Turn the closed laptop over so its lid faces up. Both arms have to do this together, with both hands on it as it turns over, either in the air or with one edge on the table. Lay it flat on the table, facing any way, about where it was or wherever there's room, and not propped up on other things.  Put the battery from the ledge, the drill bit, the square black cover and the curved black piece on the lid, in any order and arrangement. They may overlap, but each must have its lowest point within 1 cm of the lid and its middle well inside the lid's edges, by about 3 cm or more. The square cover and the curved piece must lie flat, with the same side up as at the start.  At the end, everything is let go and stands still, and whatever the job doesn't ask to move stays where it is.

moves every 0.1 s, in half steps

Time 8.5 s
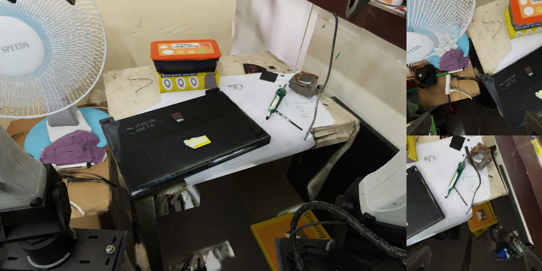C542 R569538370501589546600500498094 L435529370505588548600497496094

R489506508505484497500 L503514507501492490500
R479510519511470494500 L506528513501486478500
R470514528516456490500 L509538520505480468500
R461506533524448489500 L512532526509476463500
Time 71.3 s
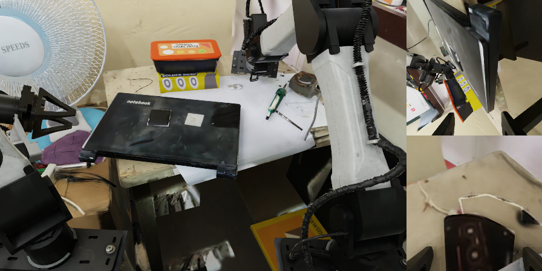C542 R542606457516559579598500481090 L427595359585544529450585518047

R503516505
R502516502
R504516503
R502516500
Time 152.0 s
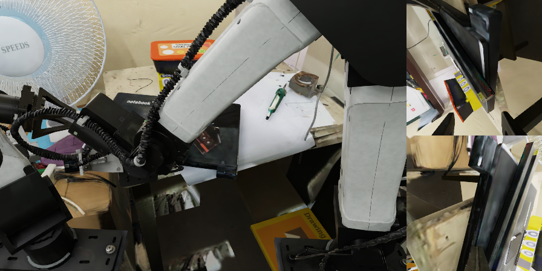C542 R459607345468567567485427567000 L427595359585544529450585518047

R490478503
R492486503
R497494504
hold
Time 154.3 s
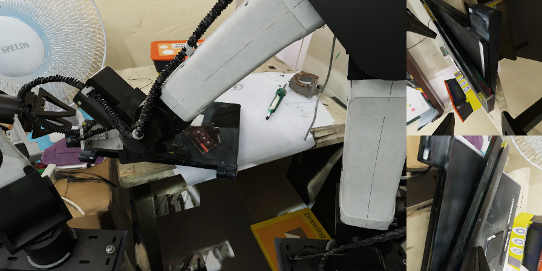C542 R459602354469565569489425565000 L427595359585544529450585518047

R486520500496492499500
R486520500496494499500
R490522501496494499500
R494518501
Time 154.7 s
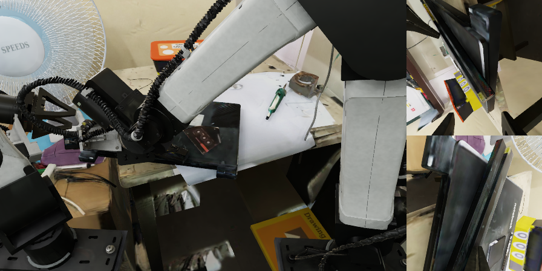C542 R457603354467565568488426566000 L427595359585544529450585518047

R498510500
R502510498
R503510496
R505510497
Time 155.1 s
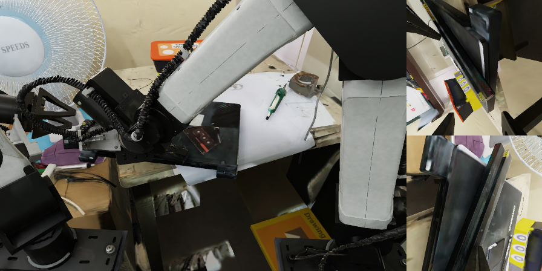C542 R456603354466565568488425565000 L427595359585544529450585518047

R507508497
R507508497
R507508497
R507508497
R507508497
R507508497
R518494490487508490500
R531482484474514484500
R537474481464522485500
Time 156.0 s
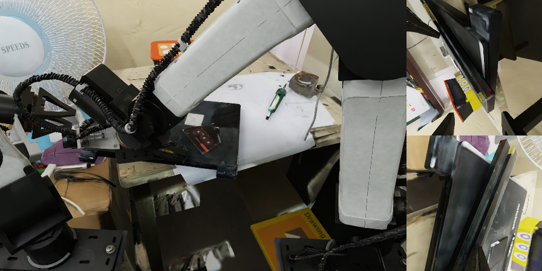C542 R458603353471571564486430570000 L427595359585544529450585518047

R537468479459528488500
R535466483457532492500
R531466482456534494500
R522474489462532497509
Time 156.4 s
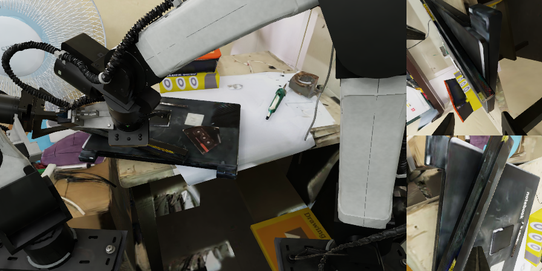C542 R459597352480583553495445584001 L427595359585544529450585518047

R515484494466530497509
R522496485467526493512
R527500480465524493507
R527496478463526493500
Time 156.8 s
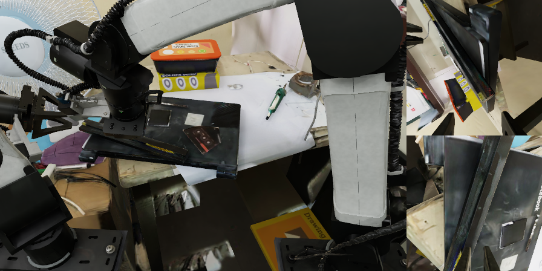C542 R461597351488591540504460591013 L427595359585544529450585518047

R523492481458530494500
R511484495460532496500
R505482505464532499500
R506484501474524498500
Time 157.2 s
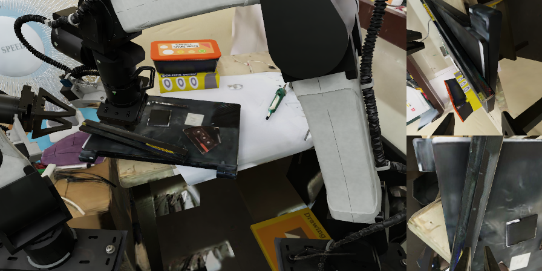C542 R459596354493596527518475595013 L427595359585544529450585518047

R514490490480516497520
R515492482486510496520
R513494482484510496523
R508494485484510498514
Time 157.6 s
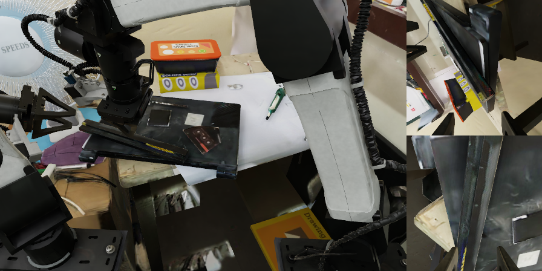C542 R460597352495598519523482596043 L427595359585544529450585518047

R509498491480516497507
R511502495476518497500
R510504499474520496500
R513502496478518497500
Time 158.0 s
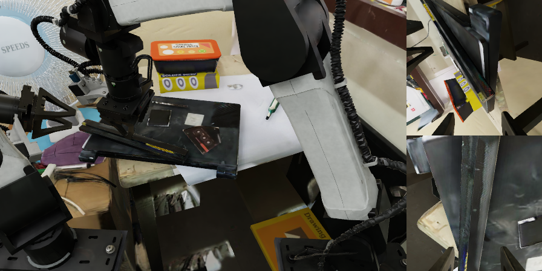C542 R460599354497599510530491595046 L427595359585544529450585518047

R513502492479516495512
R512500490479516495512
R507498491482512497506
R512494490486510498500
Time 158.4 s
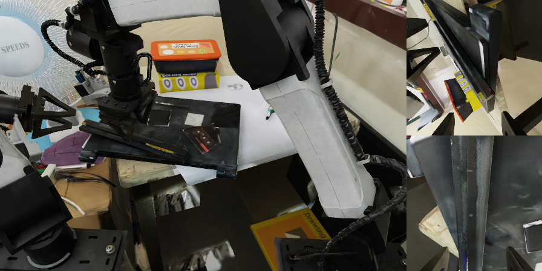C542 R460601354498600503536498593058 L427595359585544529450585518047

R512490488490506497500
R510488489494504497500
R507488491
R507488491
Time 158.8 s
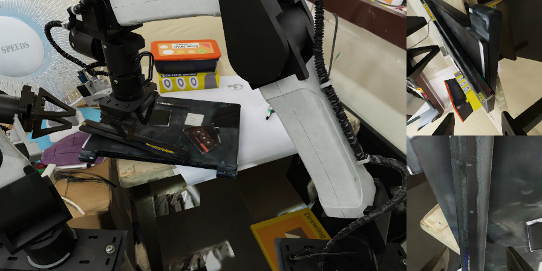C542 R461600353499600500537500593058 L427595359585544529450585518047

R505488493
R503490496
R502494498
R502496498
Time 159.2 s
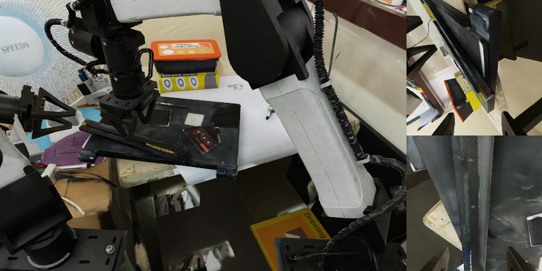C542 R462599353499600499538501592058 L427595359585544529450585518047

R500498498
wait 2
R498514498
R499530496
R499540496
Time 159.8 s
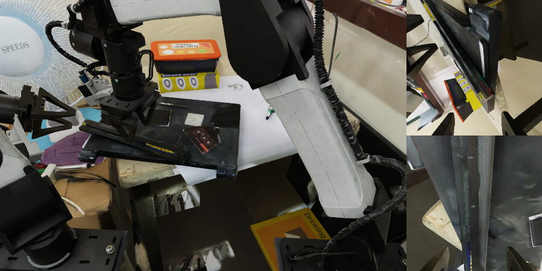C542 R462601352501600499538501592058 L427595359585544529450585518048

R498546500
R493536503
R491530507
R491526505
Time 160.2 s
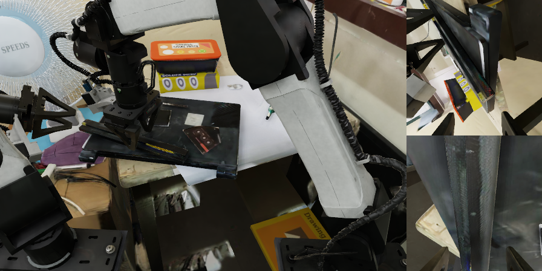C542 R463605352500600499538501592058 L427595359585544529450585518048

R493524503
R496522501502500502494
R498520502502500500494
R498518502502500500488
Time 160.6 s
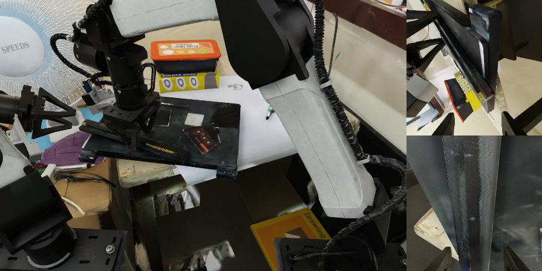C542 R462605352500600499539501592050 L427595359585544529450585518048

R496516501502500500488
R498516502502500500488
R498514502500500500488
R500512500500498500488
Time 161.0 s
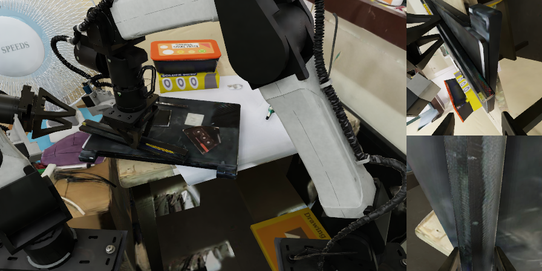C542 R462606352499600498539502592033 L427595359585544529450585518048

R499508504502500500488
R501508504502500498488
R504508503502500498494
R504508503502500498494
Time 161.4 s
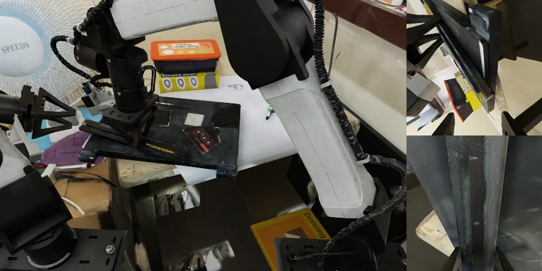C542 R462606352499600498539502592032 L427595359585544529450585518048

R504504503502500498494
R504500503502500498504
R505496509
R504494513
R505494521
R504494527
R503496533
R505498539
R505500537
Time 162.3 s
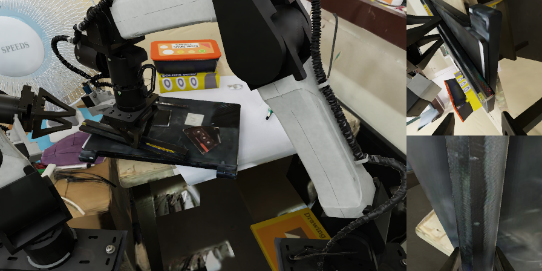C542 R462606352499600497538503593032 L427595359585544529450585518048

R507504535
R505506535
R505508535
R505508535506502499500
R505508535
R505506535506502499523
